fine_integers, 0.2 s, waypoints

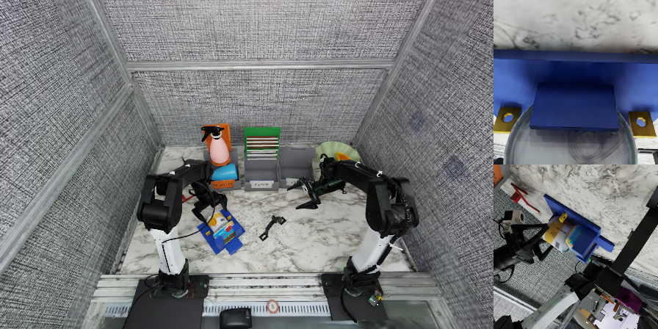R 288 -129 139, -12 87 -48, -70 -41 -58, 78. L 250 198 66, -36 -31 -88, 64 -77 1, 93. Camera -156 56 856, 66 1 -75, -1 -100 -2
28828,-12926,13872,-19942,7476,5943,7763,25045,19791,6599,27139,9849,-6873,9277

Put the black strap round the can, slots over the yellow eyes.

28768,-12535,14531,-19708,7058,5818,7800,25375,20088,10256,27123,9696,-7135,5103
